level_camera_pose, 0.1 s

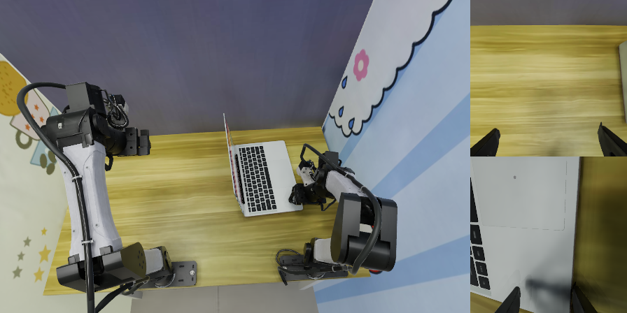R 201 846 354, -33 93 15, 94 32 11, 45. L -290 556 387, -1 88 47, 100 -2 6, 92. Camera 867, -2 84 54, 100 2 0
R550711339467593515594532511045 L428639347499588547600498506092

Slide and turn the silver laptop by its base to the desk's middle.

R545710338460590516591539513045
